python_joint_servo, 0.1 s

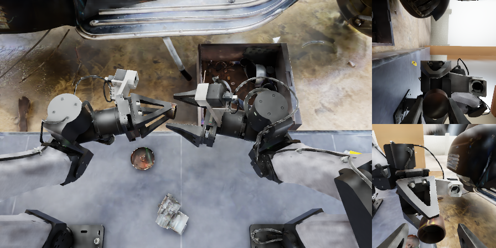R joints 25 86 22 62 -52 -2, 249 0 352, 22 97 -2, 97 -22 -1, 64. L joints -23 85 20 66 54 -91, 250 22 352, 23 -97 -1, 2 -1 100, 32. Camera 8 -16 884, 37 -1 -93, 0 -100 1
right.servo_j([0.442, 1.499, 0.383, 1.081, -0.904, -0.030])
right.gripper.move(0.064)
left.servo_j([-0.398, 1.486, 0.341, 1.157, 0.938, -1.594])
left.gripper.move(0.032)

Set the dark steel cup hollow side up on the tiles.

right.servo_j([0.444, 1.495, 0.380, 1.080, -0.903, -0.030])
right.gripper.move(0.023)
left.servo_j([-0.397, 1.487, 0.341, 1.158, 0.934, -1.593])
left.gripper.move(0.022)
